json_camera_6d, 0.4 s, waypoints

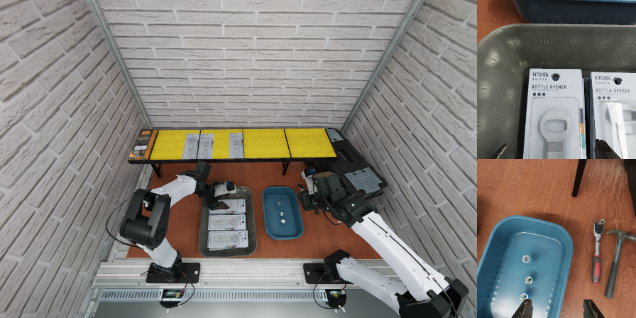R 264 144 771, -17 1 99, 96 -20 17, 42. L -56 190 878, 66 47 59, 4 77 -64, 59. Camera 886, 1 -63 -78
{"right": {"position": [0.264, 0.144, 0.771], "rotation": [-0.204, -0.979, -0.022, 0.965, -0.205, 0.166], "gripper": 0.042}, "left": {"position": [-0.056, 0.190, 0.878], "rotation": [0.754, -0.442, -0.486, 0.036, 0.767, -0.641], "gripper": 0.059}}

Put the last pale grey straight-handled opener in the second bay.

{"right": {"position": [0.264, 0.144, 0.771], "rotation": [-0.203, -0.979, -0.024, 0.965, -0.204, 0.166], "gripper": 0.042}, "left": {"position": [-0.057, 0.210, 0.899], "rotation": [0.754, -0.444, -0.483, 0.041, 0.767, -0.640], "gripper": 0.059}}
